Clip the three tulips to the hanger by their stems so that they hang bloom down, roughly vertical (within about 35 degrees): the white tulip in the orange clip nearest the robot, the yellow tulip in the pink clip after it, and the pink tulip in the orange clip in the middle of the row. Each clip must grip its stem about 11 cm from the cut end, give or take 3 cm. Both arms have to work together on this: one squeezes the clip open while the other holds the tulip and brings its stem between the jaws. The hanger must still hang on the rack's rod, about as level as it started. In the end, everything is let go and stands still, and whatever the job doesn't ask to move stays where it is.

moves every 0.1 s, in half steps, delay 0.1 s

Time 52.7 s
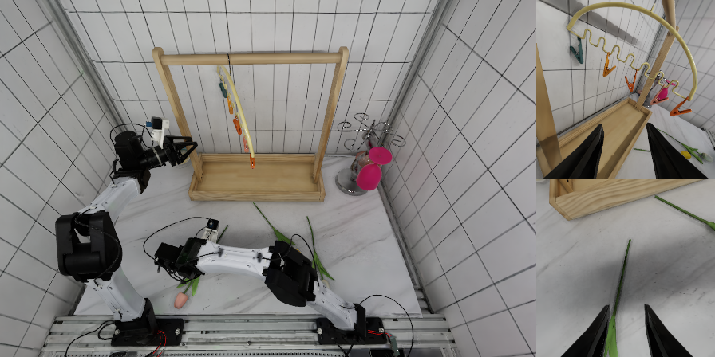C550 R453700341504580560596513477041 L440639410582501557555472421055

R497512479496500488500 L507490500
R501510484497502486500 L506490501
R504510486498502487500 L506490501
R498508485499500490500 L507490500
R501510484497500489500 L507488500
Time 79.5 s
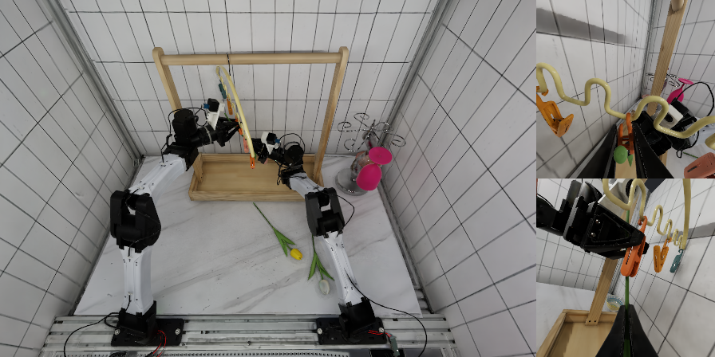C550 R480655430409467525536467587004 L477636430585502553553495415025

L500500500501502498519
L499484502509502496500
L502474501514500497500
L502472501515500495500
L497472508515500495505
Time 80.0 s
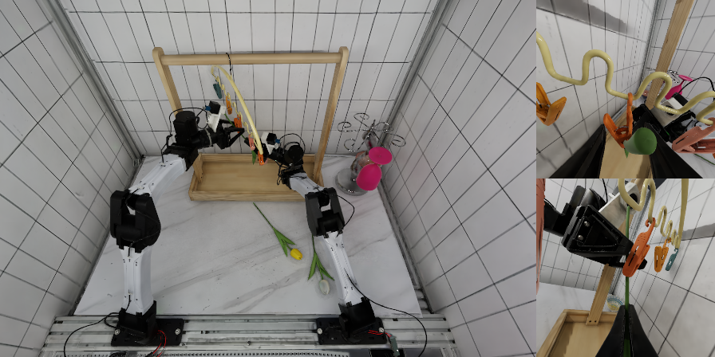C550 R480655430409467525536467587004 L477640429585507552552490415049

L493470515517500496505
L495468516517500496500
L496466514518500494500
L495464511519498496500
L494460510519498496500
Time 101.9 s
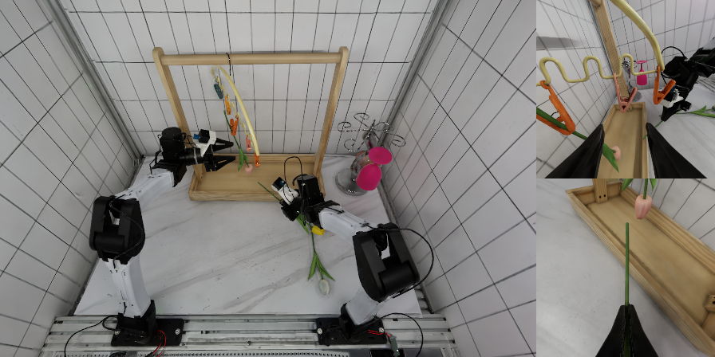C550 R514693387450564558565484574004 L473646405598503520518523405054

R495422542543460510498 L498458485508500498500
R500428545543460510498 L498458485508500498500
R504432550548458511498 L498462485508500498500
R512436552550458510498 L499474490
R482442543548456511498 L499492497
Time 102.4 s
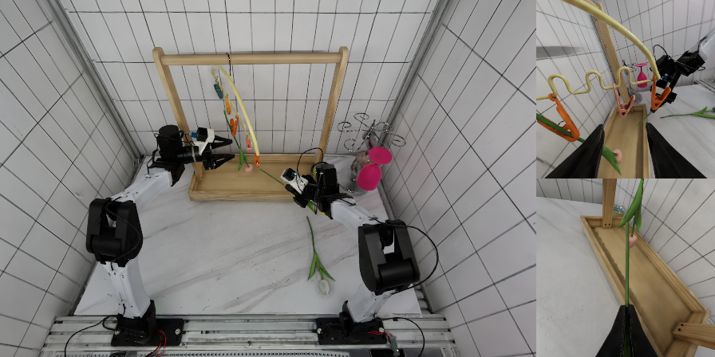C550 R519682396435547560552470580004 L473641403598501520519527405054

R457444539545454514498
R430446537538456519498 L501504503
R413448533530458523498 L501504503
R421454524524466522498 L501504503
R415452515517468529498 L501504503
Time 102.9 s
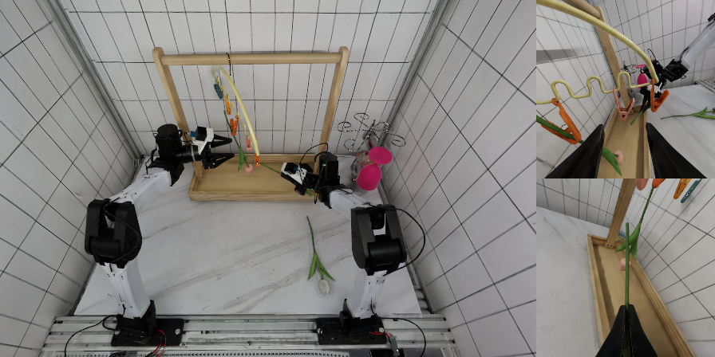C550 R512675405419528552537457582004 L473640403598501520519527406054

R414452513513470536498 L501504503
R433458510509476531498 L501504503
R431456504506478536498 L501504503
R430446499504480543498 L501504503
R427436499505482548498 L501504503
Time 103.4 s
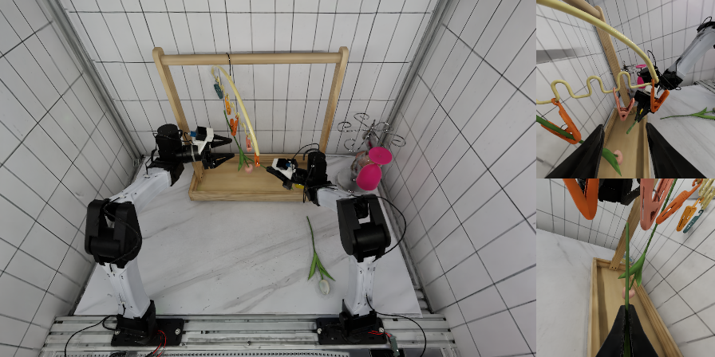C550 R499671408409510540533459585004 L473640403598501520519527406054

R433434494506484546498 L501504503
R448436493507488542498 L501504503
R463434496508492536498 L501504503
R473442497507496530498 L501504503
R478454501505498526498 L501504503
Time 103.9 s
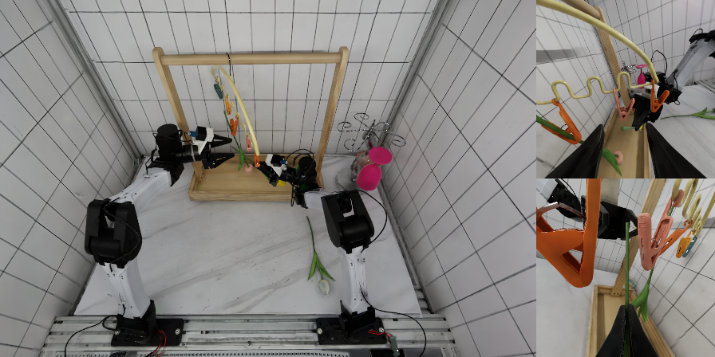C550 R488662407406487531534464587004 L473640403598501520519527406054

R482466503502500523498 L501504503
R484478507501502517498 L501504503
R487482506499502516498 L502504501
R486482508500502514498 L501504503
R485482509499502516498 L501504503
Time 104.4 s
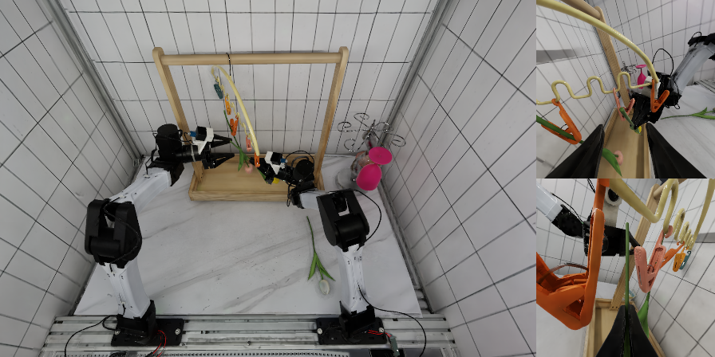C550 R485657406407477529535465587004 L473640403598501520519527406054

R485486509499504513498 L502504501
R489492507498504511498 L502504501
R492496509497504508498 L502504501
R495500511497504505498 L501504503
R495502511497504505498 L501504503
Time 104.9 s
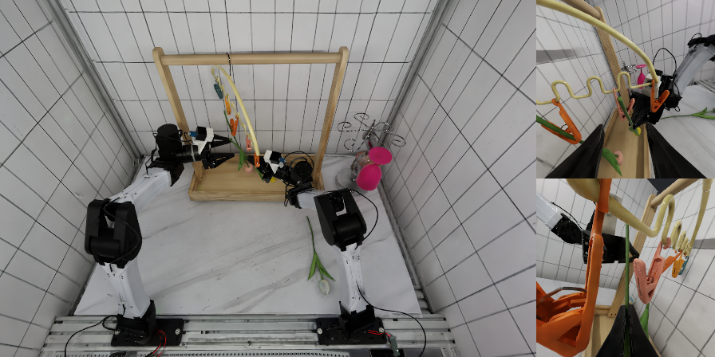C550 R484654405408472528537466587004 L473640403598501520519527406054

R495504511497504505498 L502504501
R495504511497504505498
R495504511497504505498
R495504511495504504498
R494504510495502504498
R494506510495502504498
R494506510495502504498
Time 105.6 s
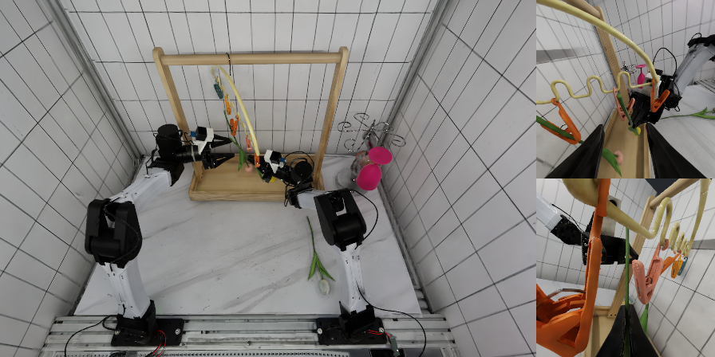C550 R484654405408472528537466586004 L473640403598501520519527406054

R494506510
R494504510
R494504510
R494504510
R494506510
R494506510
R495504508
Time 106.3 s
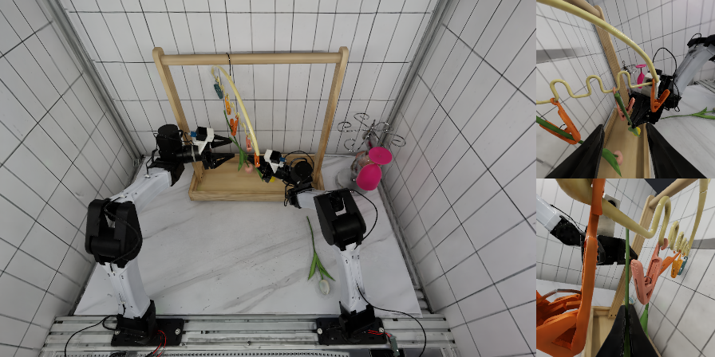C550 R484654406408472529537467587004 L473640403598501520519527406054

R496502507
R496502507
R496502507
R496502507
R497502505
R497502505
R497502505
R497502505
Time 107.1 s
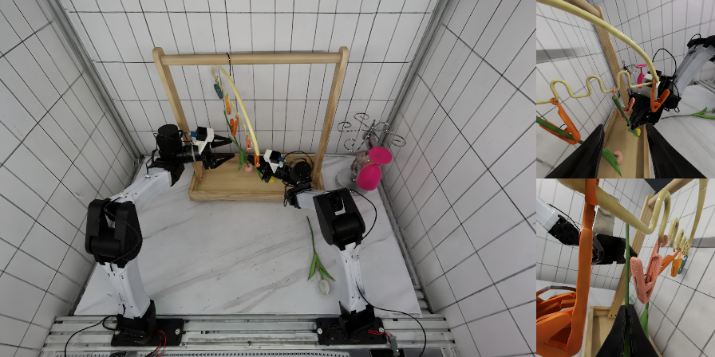C550 R484654406409471529538468587004 L473640403598501520519527406054

R497502505
R499500506499504502498 L523500505
R499498506 L542500508
R499498506 L550498510
R500498507499504502498 L546490510
R500498507 L532486513501496498500
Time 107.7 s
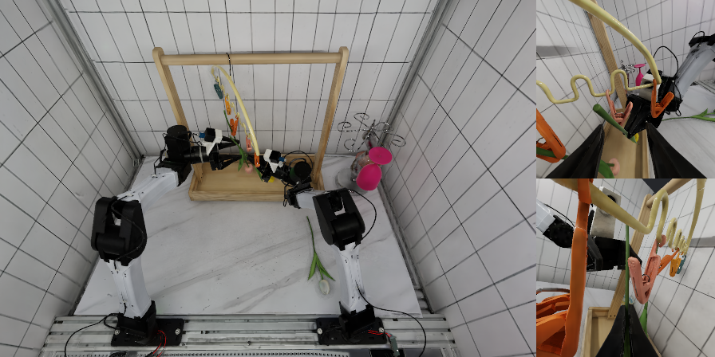C550 R484654407409471530539468586004 L480642403598502518517526405054

R501498506 L526484511
R500498504499504502498 L520486513
R500500504 L515488510
L516486508
L515488507
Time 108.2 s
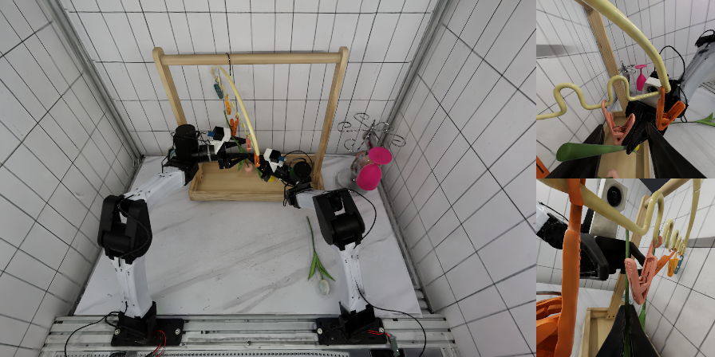C550 R484654407410470531540469586004 L485642404598501519518525405054

R499500502 L516486508
L512488507
L508488505
L506490506
L504490505
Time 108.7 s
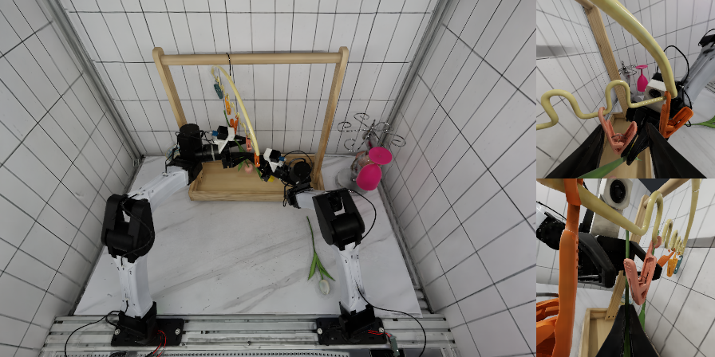C550 R484654408410470532541469586004 L488642405598501519518526405054

L502490504
L501490503
L501488503
L499488502
L499488502
L499490502
L499490502
L499490502
L499490502
L499490502
L499490502
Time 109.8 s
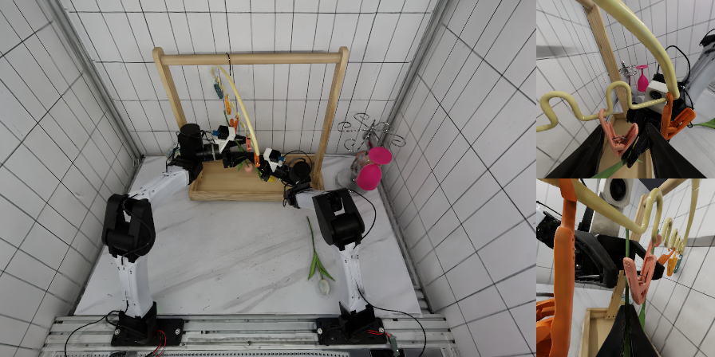C550 R484654408410470532541469586004 L488642405598501519518526405054

L499494502
hold
hold
hold
L500502504484500499487
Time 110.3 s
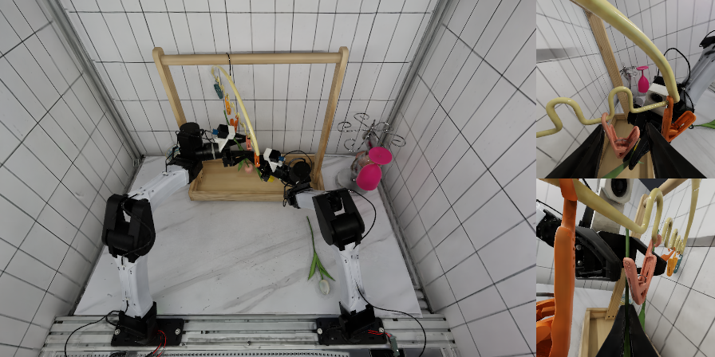C550 R484654408410470532541469586004 L488640405598501519519527405054

L499502509470500495487
L497504512459500493479
L497508512456500491485
L497508508466500493477
L500510500479504496482
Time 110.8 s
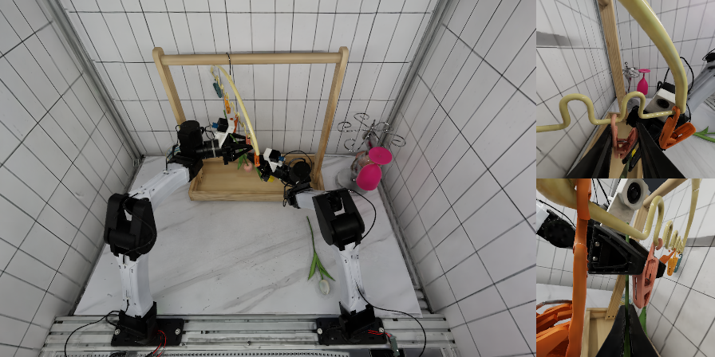C550 R484654408410470532541469586004 L488640408598501522521509403029

L504510493488506500488
R507496504 L508510486491510499493
R507496504 L507510485491510499493
R505496503 L508508484491510499494
R503496502 L508508484491510499504
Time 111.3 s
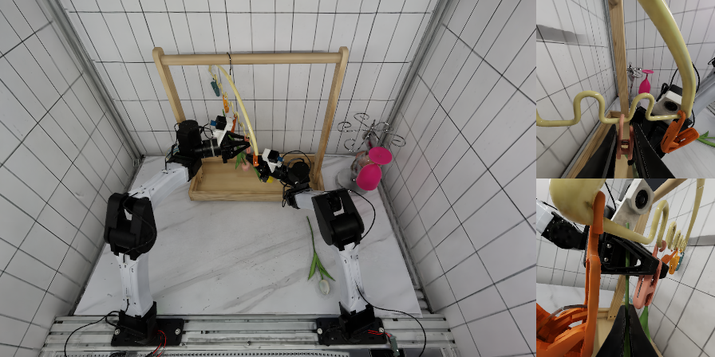C550 R483654407410471532540470586003 L487640410597501524524506403021

R504496500 L508508484491510499500
R504496500 L508510484491510499500
R504496500 L508510484491510499500
R504496500 L508510484493508500500
R504496500 L508508484493510500500
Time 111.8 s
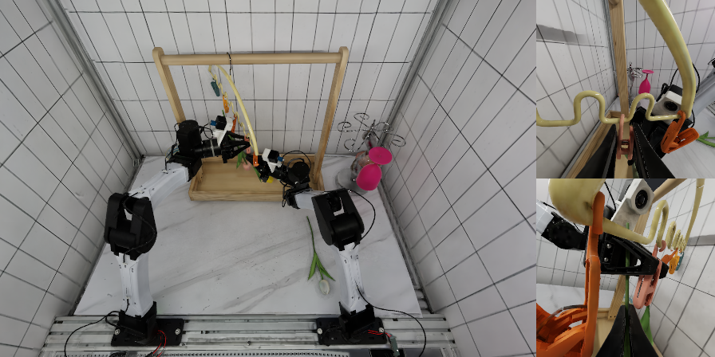C550 R483654407410471532540470587003 L487640410597500524524506403020

R504496500 L508508484493510500500
R504496500 L508508484493510500500
R503496502 L508510484493510500500
R503496502 L507510485493508500500
R504496500 L508508484493508500500
R504496500 L508510484493508500500
R503496502 L507510485493508500500
